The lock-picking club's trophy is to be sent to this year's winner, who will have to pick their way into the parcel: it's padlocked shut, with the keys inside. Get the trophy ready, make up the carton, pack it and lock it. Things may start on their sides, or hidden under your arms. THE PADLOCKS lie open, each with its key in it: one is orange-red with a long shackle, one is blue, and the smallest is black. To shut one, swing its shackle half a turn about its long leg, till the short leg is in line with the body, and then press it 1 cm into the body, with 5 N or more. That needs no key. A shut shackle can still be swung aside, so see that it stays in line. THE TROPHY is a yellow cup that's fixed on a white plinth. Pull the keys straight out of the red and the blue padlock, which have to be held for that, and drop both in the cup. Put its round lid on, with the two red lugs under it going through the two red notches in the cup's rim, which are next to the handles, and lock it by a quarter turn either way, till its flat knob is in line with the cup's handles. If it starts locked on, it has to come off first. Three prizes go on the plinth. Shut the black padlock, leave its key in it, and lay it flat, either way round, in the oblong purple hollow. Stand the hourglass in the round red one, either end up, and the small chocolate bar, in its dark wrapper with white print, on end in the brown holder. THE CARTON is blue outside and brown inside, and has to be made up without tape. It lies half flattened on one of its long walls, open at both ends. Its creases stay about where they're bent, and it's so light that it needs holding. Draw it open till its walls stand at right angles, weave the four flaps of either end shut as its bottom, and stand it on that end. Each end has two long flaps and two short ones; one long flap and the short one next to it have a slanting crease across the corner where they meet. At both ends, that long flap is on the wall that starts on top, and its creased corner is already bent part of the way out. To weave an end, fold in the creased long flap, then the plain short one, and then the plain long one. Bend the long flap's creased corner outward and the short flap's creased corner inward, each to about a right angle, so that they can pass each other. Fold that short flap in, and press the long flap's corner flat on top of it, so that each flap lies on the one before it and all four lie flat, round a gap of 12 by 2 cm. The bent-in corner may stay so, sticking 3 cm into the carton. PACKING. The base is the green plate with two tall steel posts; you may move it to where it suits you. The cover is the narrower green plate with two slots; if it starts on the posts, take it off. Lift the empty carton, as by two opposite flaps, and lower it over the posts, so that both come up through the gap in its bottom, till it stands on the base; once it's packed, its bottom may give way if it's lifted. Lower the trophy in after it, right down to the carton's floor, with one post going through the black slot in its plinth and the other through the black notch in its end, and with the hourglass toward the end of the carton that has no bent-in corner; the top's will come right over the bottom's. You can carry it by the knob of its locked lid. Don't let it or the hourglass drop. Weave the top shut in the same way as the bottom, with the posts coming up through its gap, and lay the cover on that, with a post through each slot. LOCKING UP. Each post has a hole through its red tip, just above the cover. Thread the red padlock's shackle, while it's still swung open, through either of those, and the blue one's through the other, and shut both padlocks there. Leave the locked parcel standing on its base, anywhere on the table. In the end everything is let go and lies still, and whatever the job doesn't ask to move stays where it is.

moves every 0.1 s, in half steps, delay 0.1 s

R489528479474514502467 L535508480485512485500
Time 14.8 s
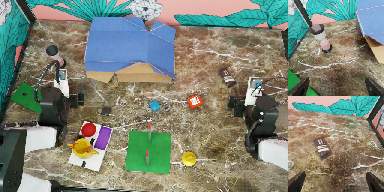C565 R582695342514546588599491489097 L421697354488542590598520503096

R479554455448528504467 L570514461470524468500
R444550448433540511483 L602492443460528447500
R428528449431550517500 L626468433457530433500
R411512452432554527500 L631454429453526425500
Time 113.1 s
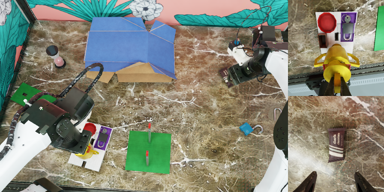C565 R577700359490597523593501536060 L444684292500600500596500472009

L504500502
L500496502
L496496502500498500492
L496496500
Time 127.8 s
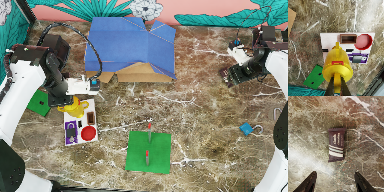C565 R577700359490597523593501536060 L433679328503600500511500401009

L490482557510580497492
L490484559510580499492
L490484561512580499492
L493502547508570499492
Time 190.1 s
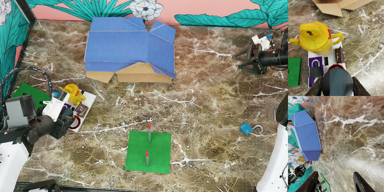C565 R579697375425561526558579479056 L429694322532576556586501449058

L505524486486500497500
L495482478494498496500
L484446471500496498500
L481412479506500502500
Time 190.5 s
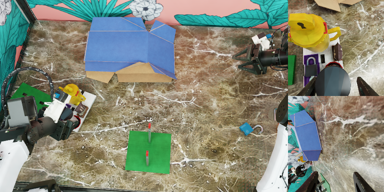C565 R579697375425561526558579479056 L429696320534578552586497450067

L481394489511506507500
L501412540507520516500
L518434583505528522500
L542452611506534524500
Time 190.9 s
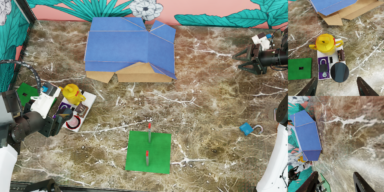C565 R579697375425561526558579479056 L427678323533575558584505446067

L554464619508534526500
L564462616516532525464
L572458617522530523464
L582470615521528521480
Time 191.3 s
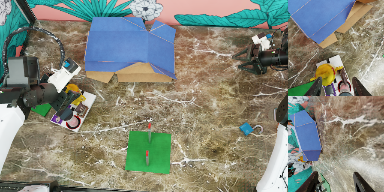C565 R579697375425561526558579479056 L439674339539578550569511428042

L588484608519526519500
L595492600521526519500
L601496595521524517500
L608502587523524514500
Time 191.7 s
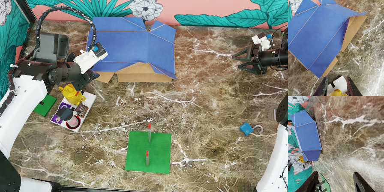C565 R579697375425561526558579479056 L457673353543577546553519418032

L614508580523524512500
L602526559517522511500
L593538542511520509500
L560528524509512507500
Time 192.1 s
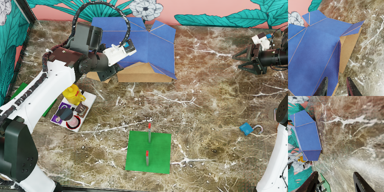C565 R579697375425561526558579479056 L476677361548577542538525411032

L537510515508506505500
L513494517510502503500
L503490520510498503500
L500490522510498501500
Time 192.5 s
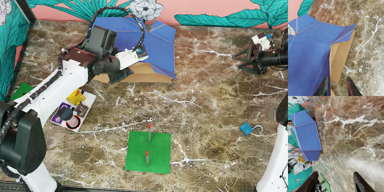C565 R579697375425561526558579479056 L483681360549579538531525408032

L500490522510496501500
L498490522510496501500
L500490522508496501500
L498490522508496501500
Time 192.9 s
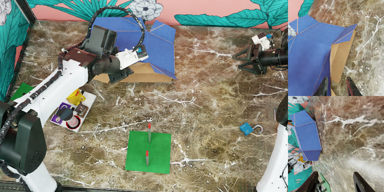C565 R579697375425561526558579479056 L483681360549578538531526408032

L497492520508496503500
L497492520508496501500
L497492520508496501500
L498490522508496501500
L499490520508496501500
L499492520508496501500
L499492520508496501500
L497492520508496501500
L497490520508496501500
L497490520508496501500
L498486528512494503500
L496482536514492505500
L496482536514492503500
L496484536514494503500
L497494520508496501500
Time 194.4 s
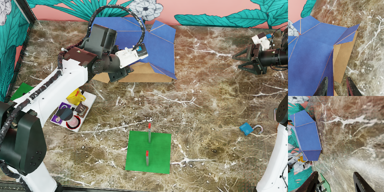C565 R579697375425561526558579479056 L483680361548578540531528409032

L499500510502498502500
L499502510
L499502510
L499502510
L499502510
L499502510
L499502510
L499500510
L499500510
L499500508
L499498508
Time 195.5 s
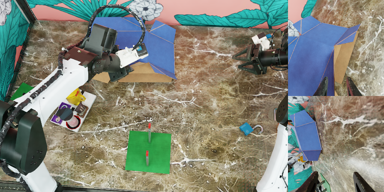C565 R579697375425561526558579479056 L483680362548578540531528409032

L499498508
L499498508
L499498508
L508504526506496500500
L517510541510492497500
L525526548510492497500
L529536548510492497500
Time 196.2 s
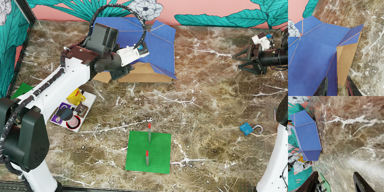C565 R579697375425561526558579479056 L484682365547577542532529410032

L529532538506494498500
L524524530506496498500
L516504523506496498500
L509492515506496498500
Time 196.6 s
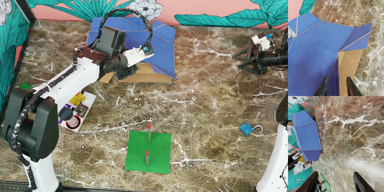C565 R579697375425561526558579479056 L487689369546578543533530410032

L506494504502500498500
L505500492498502498500
L505502490
L505502492
L505502492
L505502492
L505502492
L505502492
L503502492
